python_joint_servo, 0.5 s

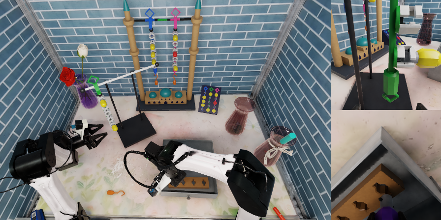R joints 57 102 72 -60 4 -77, 185 -44 78, 7 -4 -100, 72 69 2, 21. L joints 23 116 40 78 82 -2, 388 289 145, 52 -85 0, -85 -52 2, 55. Camera -89 -39 847, 65 3 -76, 1 -100 -3
right.servo_j([0.997, 1.781, 1.264, -1.044, 0.078, -1.345])
right.gripper.move(0.021)
left.servo_j([0.405, 2.029, 0.691, 1.357, 1.423, -0.040])
left.gripper.move(0.055)

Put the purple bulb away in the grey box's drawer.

right.servo_j([1.001, 1.794, 1.244, -1.032, 0.093, -1.335])
right.gripper.move(0.011)
